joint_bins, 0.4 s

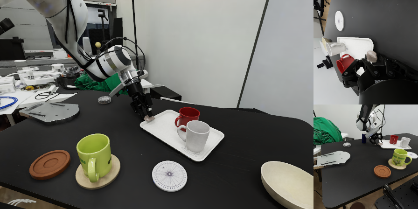R joints 23 66 -30 -77 -3 117 38, 633 -100 32, -32 -51 -80, 42 68 -60, 54. Camera 33 -261 392, 89 17 -43, 20 -98 3

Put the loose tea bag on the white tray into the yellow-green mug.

128 128 128 128 128 128 128 156
